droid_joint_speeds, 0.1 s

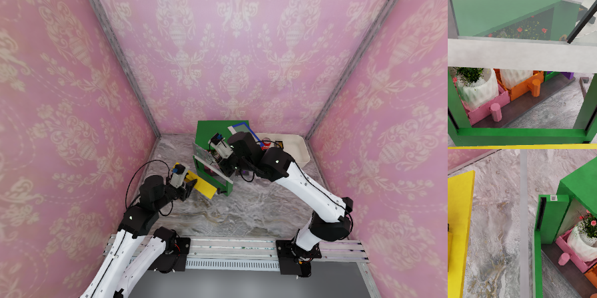R joints 58 96 119 -59 3 2, 248 72 386, 46 64 -62, 82 -58 0, 4. L joints -19 33 47 -36 13 6, 217 191 291, 77 -52 -38, -56 -83 1, 50. Camera -100 40 889, 63 2 -78, 2 -100 0

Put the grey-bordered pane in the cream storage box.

[-0.22, -0.43, -0.39, -0.05, -0.19, -0.20, 1.00, 0.00, 0.00, 0.00, 0.00, 0.00, 0.00, 0.59]
